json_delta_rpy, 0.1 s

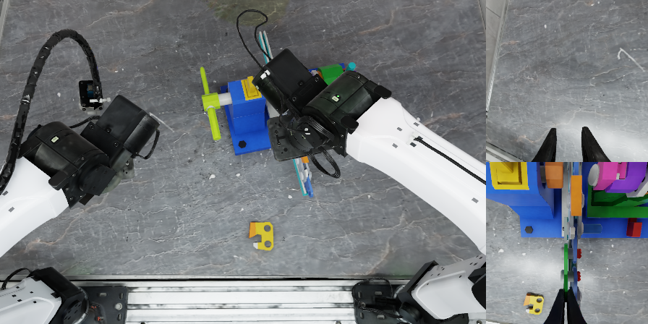R 269 -90 148, 27 5 -96, 21 -98 1, 4. L 241 241 153, 42 33 -84, 19 -94 -27, 26. Camera 3 6 815, 32 -1 -95, -1 -100 1

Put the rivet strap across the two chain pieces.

{"right": {"position": {"x": 0.5, "y": -1.3, "z": 0.3}, "grip": 0.00}}
